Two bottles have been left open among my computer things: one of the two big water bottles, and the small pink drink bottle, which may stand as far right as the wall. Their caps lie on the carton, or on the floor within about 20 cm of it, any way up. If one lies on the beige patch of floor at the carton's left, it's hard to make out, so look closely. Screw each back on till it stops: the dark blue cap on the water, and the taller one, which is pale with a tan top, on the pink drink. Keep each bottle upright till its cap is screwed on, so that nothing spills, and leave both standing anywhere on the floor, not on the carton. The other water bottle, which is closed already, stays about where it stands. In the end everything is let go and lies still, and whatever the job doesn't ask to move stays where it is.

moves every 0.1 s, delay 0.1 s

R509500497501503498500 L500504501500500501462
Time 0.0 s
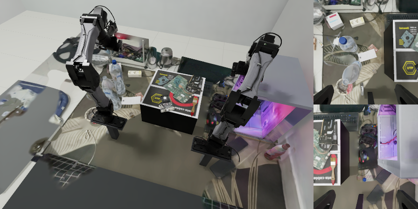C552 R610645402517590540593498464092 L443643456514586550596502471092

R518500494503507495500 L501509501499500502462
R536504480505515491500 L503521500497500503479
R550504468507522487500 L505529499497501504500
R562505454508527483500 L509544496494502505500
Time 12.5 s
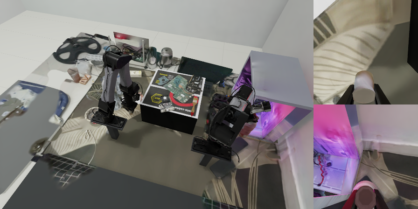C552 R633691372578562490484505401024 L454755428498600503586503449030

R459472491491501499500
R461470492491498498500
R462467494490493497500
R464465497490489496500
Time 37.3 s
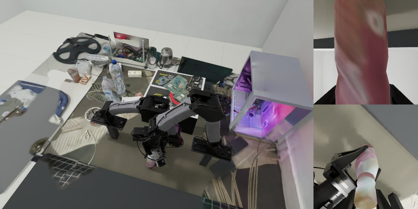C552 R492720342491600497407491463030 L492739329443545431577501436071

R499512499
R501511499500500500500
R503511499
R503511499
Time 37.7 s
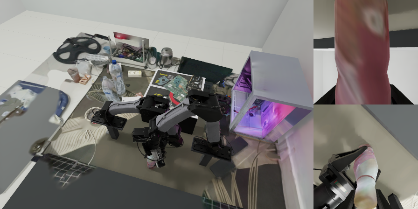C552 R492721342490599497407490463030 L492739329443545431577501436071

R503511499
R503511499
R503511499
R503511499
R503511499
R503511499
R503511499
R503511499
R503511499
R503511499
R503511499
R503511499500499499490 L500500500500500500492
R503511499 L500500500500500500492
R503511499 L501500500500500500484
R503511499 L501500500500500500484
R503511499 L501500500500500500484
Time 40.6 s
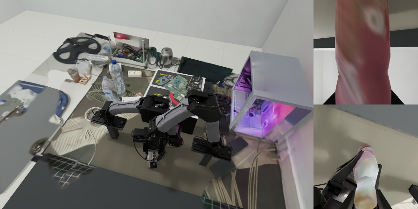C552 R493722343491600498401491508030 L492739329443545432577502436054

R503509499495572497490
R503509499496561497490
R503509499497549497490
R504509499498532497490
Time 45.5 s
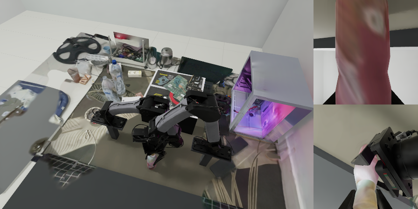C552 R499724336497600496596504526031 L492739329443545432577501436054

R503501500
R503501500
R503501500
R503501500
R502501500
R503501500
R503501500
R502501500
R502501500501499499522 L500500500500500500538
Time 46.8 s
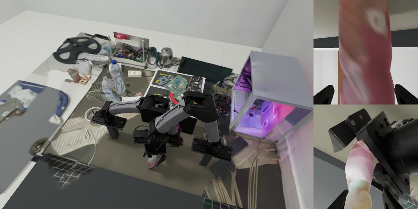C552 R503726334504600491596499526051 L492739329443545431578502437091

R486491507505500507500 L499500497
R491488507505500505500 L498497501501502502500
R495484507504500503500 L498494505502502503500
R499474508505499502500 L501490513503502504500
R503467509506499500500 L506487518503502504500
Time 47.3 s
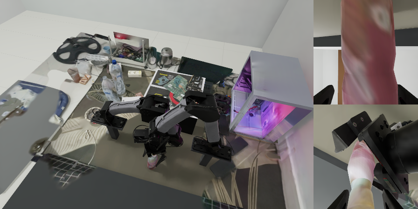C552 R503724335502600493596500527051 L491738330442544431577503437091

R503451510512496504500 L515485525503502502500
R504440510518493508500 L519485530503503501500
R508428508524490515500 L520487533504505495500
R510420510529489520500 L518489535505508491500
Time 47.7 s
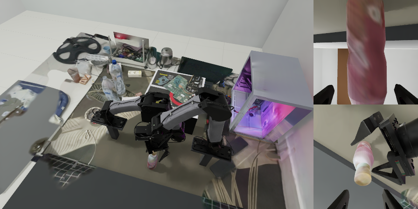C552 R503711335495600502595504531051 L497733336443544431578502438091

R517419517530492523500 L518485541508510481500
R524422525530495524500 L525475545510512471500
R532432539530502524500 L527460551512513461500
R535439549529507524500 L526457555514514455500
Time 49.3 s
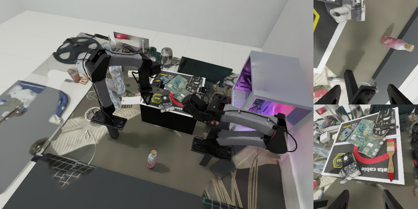C552 R550683391499562579590534474051 L482691403511593465524463410068

R550535534497530503500 L445486555514518491488
R551538530495529504500 L443486555515516493494
R551540522494528507500 L441484555517514495500
R550542517494527509500 L439481556519512497500
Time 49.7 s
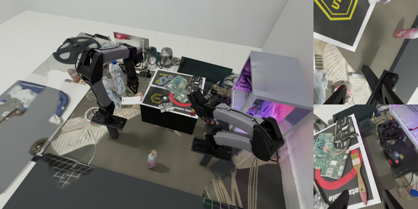C552 R569697398531568566574527439051 L464688420519594472513469406054

R549546509494526512500 L435479554521510501500
R548549504494526514500 L431478551522508504500
R542551498494526518500 L426477545521506508500
R538553494495526521500 L423476541521503511500
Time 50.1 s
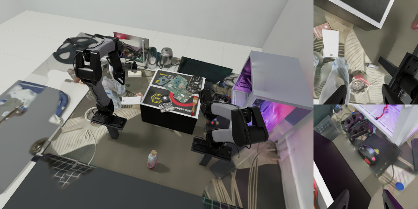C552 R585711397544578544550520416051 L446684434521597485512482402054

R528556489496527525500 L426477533519502513500
R522558485497528527500 L430477527517501514500
R508559483498528530500 L447480521514501512500
R500559482499529531500 L460483517511501509500
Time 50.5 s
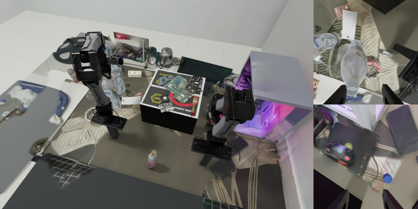C552 R596732387533594513511510401051 L422679444514599502517500401054

R490554483500527530500 L476488514509502507500
R486549484499526528500 L484490513507502506500
R488534490500521520500 L489491513507502506500
R493524495499516512500 L490491513506501506500
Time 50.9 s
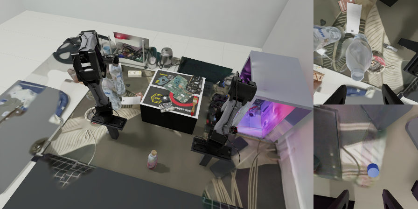C552 R592748376505600496481497402051 L417677444512599505516503401054

R498512502502510506500 L490491513506500506500
R501506505503507503500 L490491513506500506500
R502503505503505502500 L492494511505500504500
R501502504502504501500 L494497508504500503500
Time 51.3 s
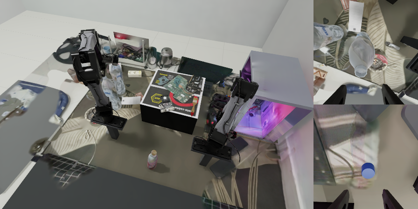C552 R591752375498600494474494404051 L416676446510599507515505401054

R501502504502504501500 L496499507503500502500
R501502503502504501500 L497499506503500501500
R501502502501503501500 L498499505
R500502501 L499499503
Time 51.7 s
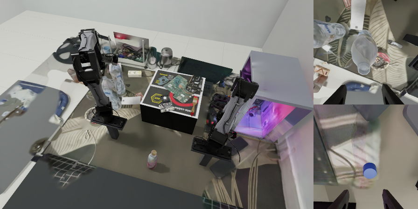C552 R591752376498600496471495404051 L414675447507599509515508401054

L500499502
hold
hold
hold
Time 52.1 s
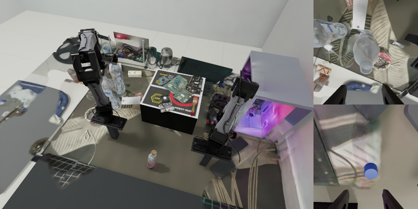C552 R591752376497600496470496405051 L414675448507599510515509401054

hold
R502502503502500499500 L500502502501497500500
R504504507504500498500 L500504504502495500500
R504510507505499497500 L499511505502491499500
R502514506505499497500 L499517505501487499500
R500519502504499498500 L500526502499486498500
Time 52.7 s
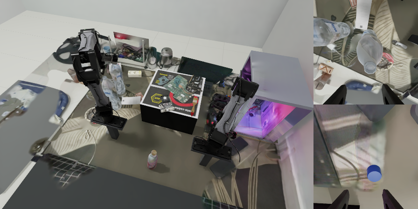C552 R592754378498600499470498405051 L414675450506599514517512402054

R498520500503499498500 L501532500498485498500
R497521499502499499500 L502532498498489498500
R498520499 L503530497498492498500
R499518500501499499500 L503523495497494499500
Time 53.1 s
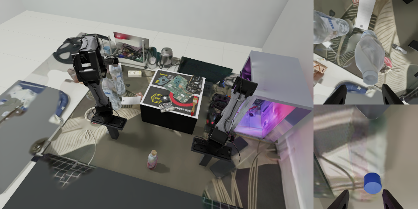C552 R591761376498600499469498405051 L414682450506599513526511404054

R499516501501499499500 L504518493496496499500
R500511501500499500500 L504513493496497499500
R499508499 L504511493496497499500
R499503499 L504510493497497499500
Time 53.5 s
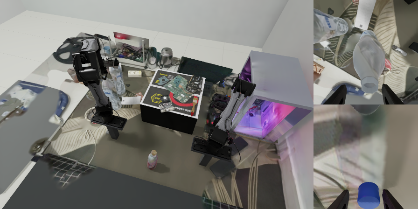C552 R590767375497600498469497405051 L414686449506599513529510405054

R497501497 L504510493496498499500
R497500498 L504510493496498499500
R497499498 L504509493497498499500
R497499497 L503508494497498499500
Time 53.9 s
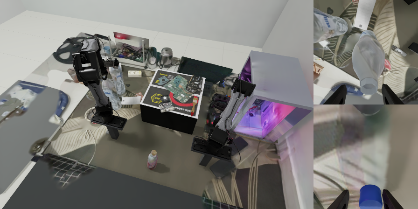C552 R591768376498600498469498405051 L414686449506599512530510405054

R497499497 L502505496
R497499497 L501501499
R497499497
R497499496
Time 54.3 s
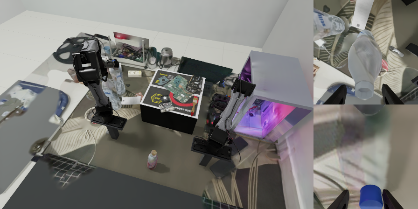C552 R591768376498600499469498405051 L415688447507599510532508406054

R498500497
R499500498
hold
hold
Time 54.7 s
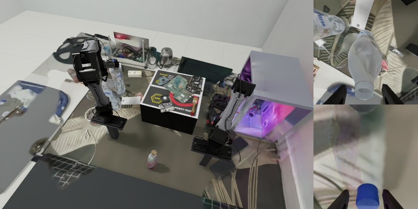C552 R590767375498600498469497405051 L415688447507599510532508406054

R500500501499500500494 L501500500500500500494
R500500500499500500494 L501500500500500500494
R500500500499500500488 L501500500500500500488
R500500500499500500488 L500500500500500500488
R500500500499500500488 L500500500500500500488
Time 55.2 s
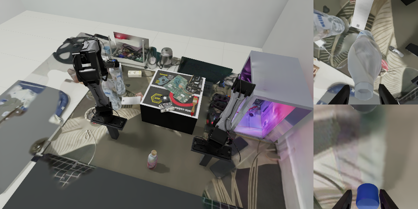C552 R590767375498600498469497405042 L415688447507599510532507405045

R500500500499500501488 L500500500500500500488
R500500500500500501488 L500500500500500500488
R500500500500500501488 L500500500500500500488
R500500500500500500494 L500500500500500500488
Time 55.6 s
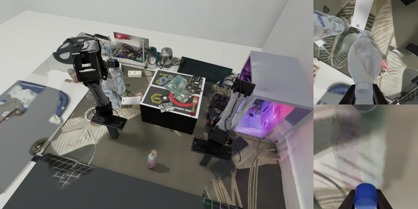C552 R590767375498600498470497405031 L415688447507599510532507405025

R500500501500500500494 L500500500500500500488
R500500500500500500494 L500500500500500500494
R501500500500500500504 L500500500500500500494
R499497497498500501500 L500499498499500500494
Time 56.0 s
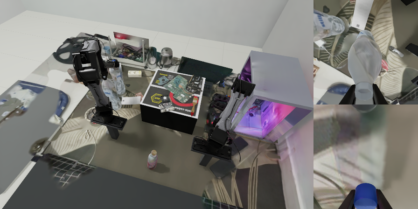C552 R590767375497600498470497405031 L415688447507599510532507405025

R496494494497500502500 L501497496498500499504
R495487492496500502500 L501493495
R495480491496500502500 L501489495
R497476495 L501484496
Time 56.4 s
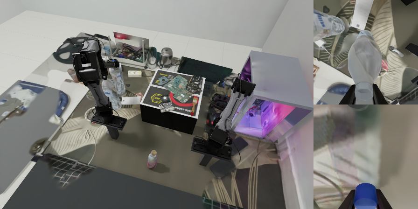C552 R589767374496600495470494405031 L415688447507599510532507405025

R497475495499500501500 L501480497
R498480497500500500500 L500479499500500500500
R500485499502500499500 L499481503
R500492499 L499486503
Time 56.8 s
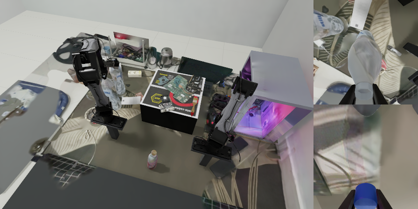C552 R590759375497600496470496405031 L415686447507599509532506405025

R499496498 L499487502
R499497498 L499489502
R499497498 L499489502
R500497498 L499489502
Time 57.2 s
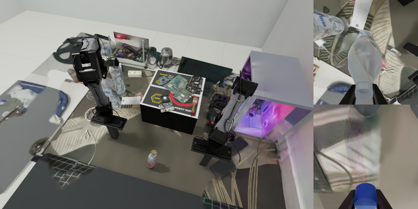C552 R590758375497600497470496405031 L415685447507599509532506405025

R500497499 L499489503
R500498500 L499492502
R501498502 L499497501
R501499502 L500500499
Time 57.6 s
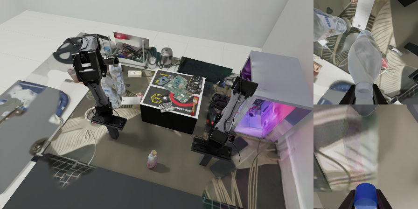C552 R590758374497600497470496405031 L415682448507599511532508406025

R501500502
hold
hold
hold
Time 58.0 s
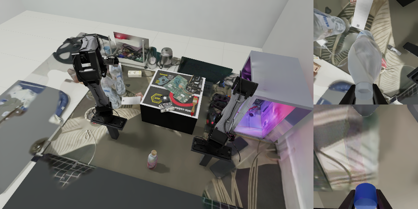C552 R590757375497600497470496405031 L415682447507599509532507405025

hold
hold
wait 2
L501500499
L503500497501499500500
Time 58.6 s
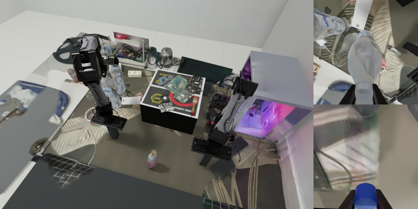C552 R590757375497600498470497405031 L415682447507599509532506405025

L508500491501496500500
L513500485500494500500
L520501475500491501500
L524501467500489501500
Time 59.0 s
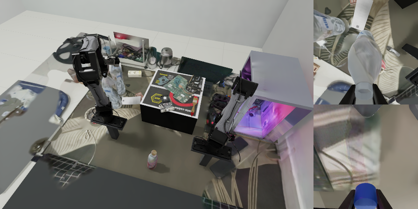C552 R590757375497600498470497405031 L417682447507599509533507406025

L527502460499485501500
L528502458498483501500
L529503456498481502500
L528504455497480502500
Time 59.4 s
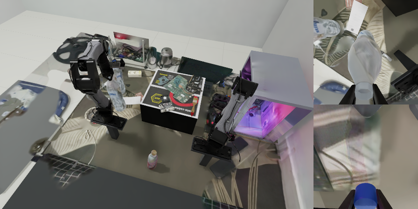C552 R590757375497600498470497405031 L428681437506599512541508409025

L527505456498479502500
L524505458498478502500
L523506460499478502500
L522506463499477503500
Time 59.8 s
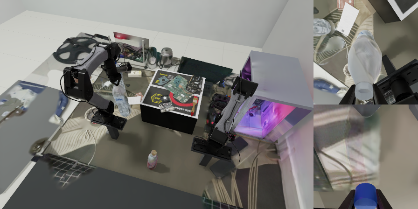C552 R590757375497600498470497405031 L440681425505599511551507414025

R496497495497497502500 L521506465500477503500
R491495490494493503500 L519506467500477503500
R485487486492483505500 L518506468501477502500
R482480485491474507500 L517506469502476502500
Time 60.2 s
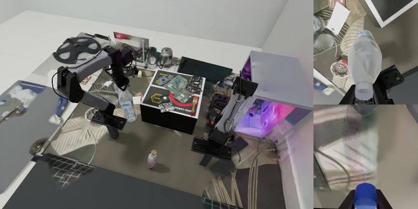C552 R589757373496600495473494404031 L452681413503599511560506420025

R482470491493462507500 L518506469502476501500
R481465493493454508500 L518506469502476501500
R481461493493448508500 L519506470502476502500
R481459491493445508500 L521506471502476502500
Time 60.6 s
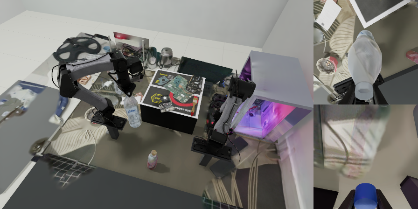C552 R585749372495599490509491401031 L462681401503599510569505428025

R484455494494444507500 L524504471503476502500
R485452497496443507500 L527500472504476499500
R487448499496443506500 L530498471504477498500
R488446499497443505500 L530499471504477497500
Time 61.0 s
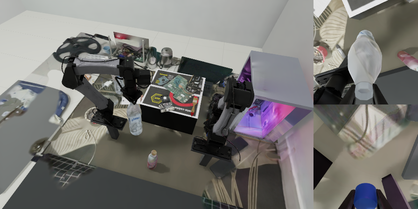C552 R583736372498599489560492420031 L470682389496600509578508438025

R487444502497443505500 L531500470504478497500
R487442504498443504500 L530501468504479497500
R485442508499443503500 L529500467503479497500
R484442512501443502500 L528500466503480497500
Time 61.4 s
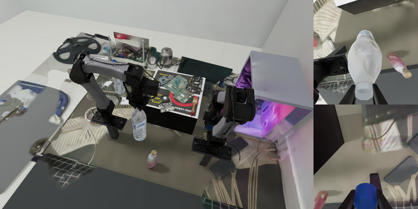C552 R582723376500600491590496458031 L478682379494599510585510449025

R479444514502442501500 L526500468503481497500
R476446516502442500500 L523501470502483498500
R471449514502442500500 L518501475502485498500
R469452513501443500500 L514501480502487498500
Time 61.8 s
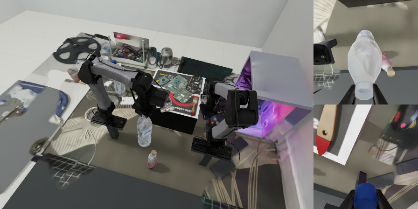C552 R578706386503600497598498521031 L488682366493599511592510463025

R464457509500443499500 L509501486502490499500
R461462507499443499500 L506501491501492499500
R458469502497443498500 L503502496501494499500
R458472500497445498500 L501502499501496500500
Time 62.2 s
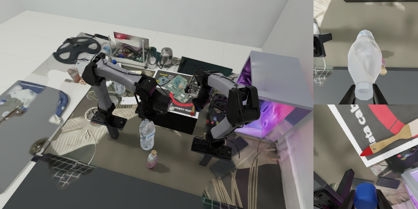C552 R566694394503600502570497572031 L492682361493599511595510471025

R461476498498451498500
R466478498499457498500
R476483498500468499500 L501503499501499499500
R484486499500477499500 L503504498
